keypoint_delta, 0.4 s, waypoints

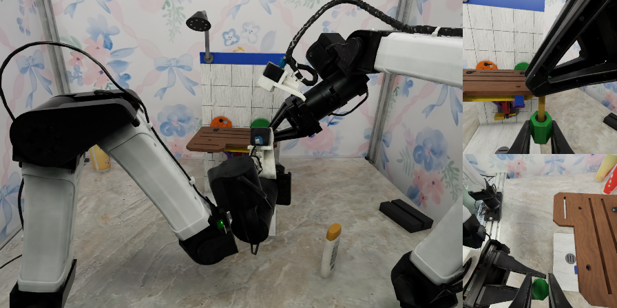R 79 194 542, -79 61 4, 6 1 100, 16. L 78 253 534, 26 -11 96, 96 -6 -26, 19. Camera 484, 0 40 92, 100 -1 0

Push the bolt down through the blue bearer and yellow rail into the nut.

R499492499492485517488483487 L498520500480520508504512500
